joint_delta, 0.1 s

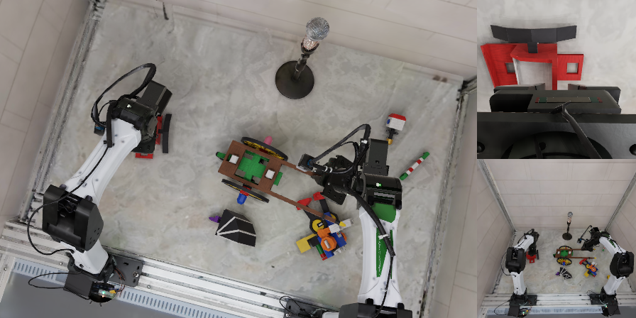R joints 6 105 90 -65 -29 -71, 369 -185 155, 9 49 -87, -98 19 0, 10. L joints -9 115 91 -71 -12 -111, 364 285 87, -4 22 -97, -98 -18 0, 27. Camera 236 -15 1139, 13 3 -99, 24 -97 0

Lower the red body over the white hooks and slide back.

R500500500500500500490 L507503485518484502499
